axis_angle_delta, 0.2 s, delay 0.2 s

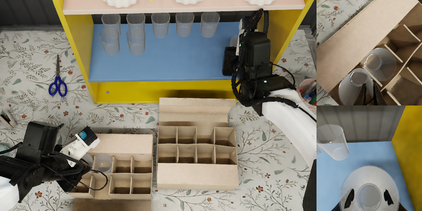R 515 -231 186, 84 -4 -54, -5 -100 1, 45. L 230 181 76, 27 -43 -86, -73 -67 11, 10. Camera 2 -8 869, 46 0 -89, -1 -100 0

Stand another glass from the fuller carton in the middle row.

right position: 8.7 0.0 0.3; rotation: 0.00 -1.00 -0.06 3.2; gripper: 3.9
left position: 0.1 -0.1 -0.2; rotation: 0.76 -0.63 0.14 6.8; gripper: 0.9
